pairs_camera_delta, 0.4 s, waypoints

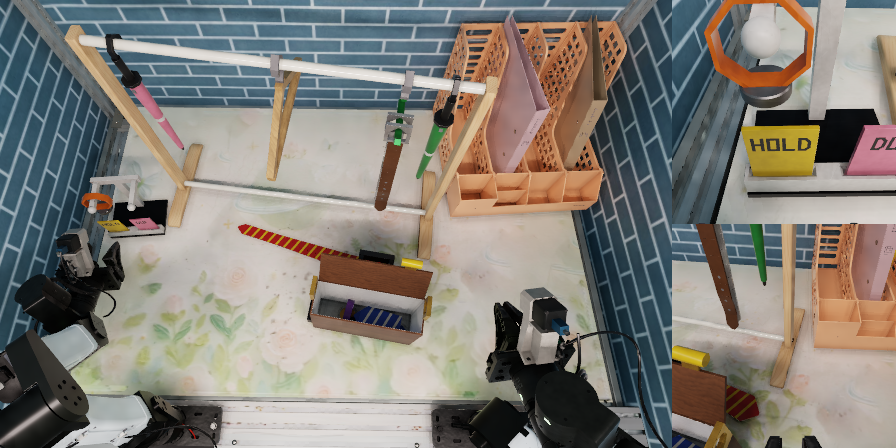R 243 126 610, -12 -68 73, 99 -11 6, 10. L -493 51 887, -7 -71 70, 100 -6 4, 56. Camera 922, 0 -38 -92

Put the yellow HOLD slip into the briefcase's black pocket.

R: rotation rx=+0.1 ry=+0.1 rz=+0.0 grip=-1 | L: position x=-5 y=-31 z=+44 rotation rx=+4.6 ry=+0.0 rz=-2.1 grip=-1
